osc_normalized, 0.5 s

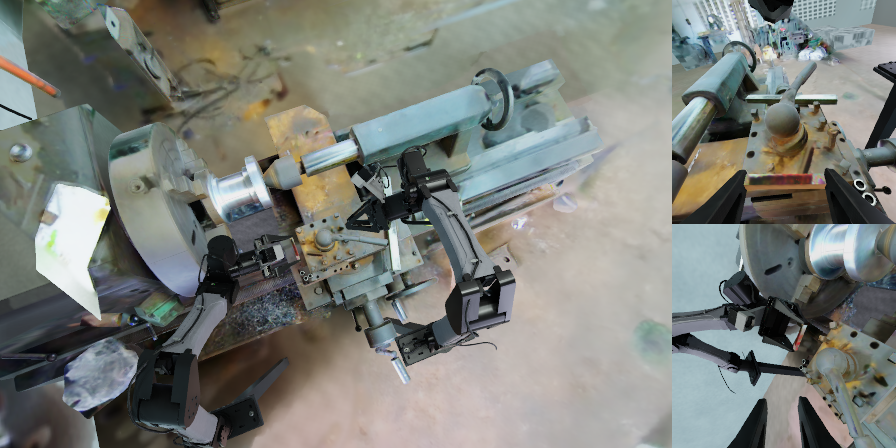R 347 -189 1306, 10 92 -38, 45 -38 -81, 26. L 356 -26 1201, -1 -97 -25, -99 5 -15, 63. Camera 172 -91 2098, 23 -7 -97, -35 -94 -1

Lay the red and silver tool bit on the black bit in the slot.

[0.001, 0.000, 0.003, 0.000, 0.000, 0.000, 0.41, 0.075, -0.001, -0.215, 0.050, 0.105, 0.033, 0.02]
